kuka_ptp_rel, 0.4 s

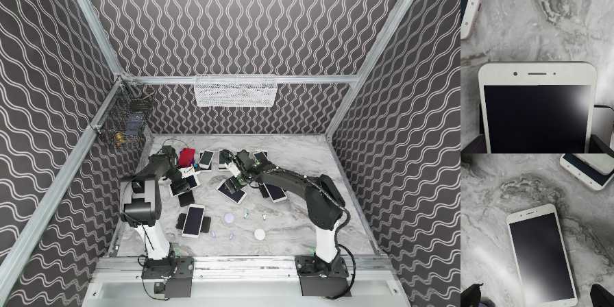R joints 45 113 87 -36 -5 7, 338 38 98, 26 38 -89, 63 -76 -14, 89. L joints 2 106 72 -49 17 69, 359 279 61, 13 -27 -96, -91 -41 0, 78. Camera -116 61 900, 62 -1 -78, -1 -100 0

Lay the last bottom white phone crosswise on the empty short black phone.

R: PTP_REL {A1 0.84, A2 8.58, A3 11.97, A4 -8.36, A5 0.85, A6 -7.90}
R: GRIP(90.2)
L: PTP_REL {A1 -0.03, A2 0.17, A3 0.18, A4 -0.09, A5 0.15, A6 0.14}
L: GRIP(37.8)
